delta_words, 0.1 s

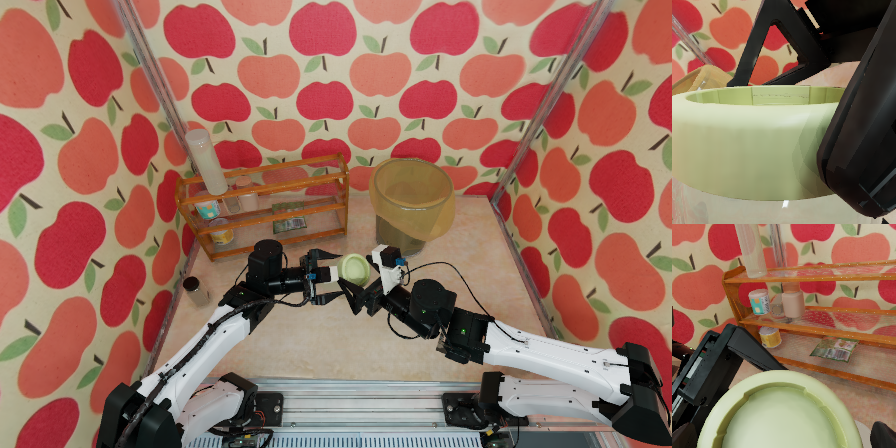R 48 566 350, -71 10 70, 71 16 69, 95. L 9 613 369, 94 21 26, 13 50 -86, 79. Camera 883, 0 76 65, 100 0 0

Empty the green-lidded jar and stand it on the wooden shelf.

R right 5 up 9 near 5 tipnear 2 cw 2 tipleft 2 open 1 L left 2 away 4 tipaway 1 ccw 1 close 17
